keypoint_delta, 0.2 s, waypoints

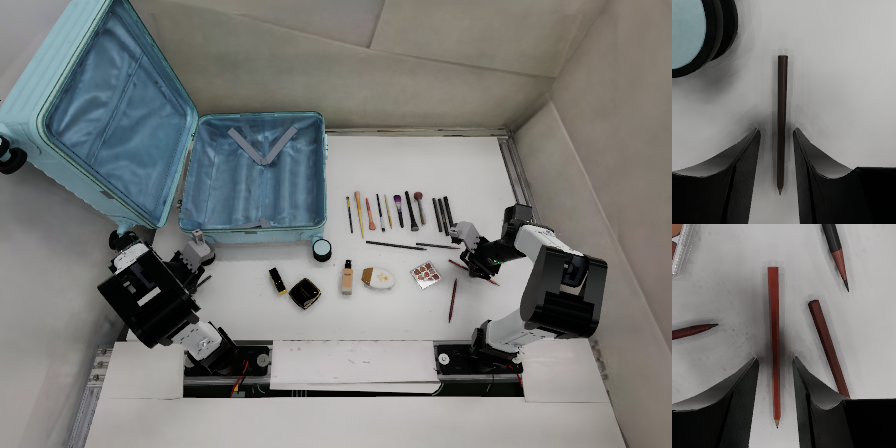R 379 943 408, -37 91 20, 50 2 86, 29. L -400 942 361, 30 90 32, 70 2 -71, 28. Camera 965, 0 86 51, 100 0 0

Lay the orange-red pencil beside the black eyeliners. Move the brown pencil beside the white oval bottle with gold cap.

R502506500502499503497500494 L501506499507499491502501499
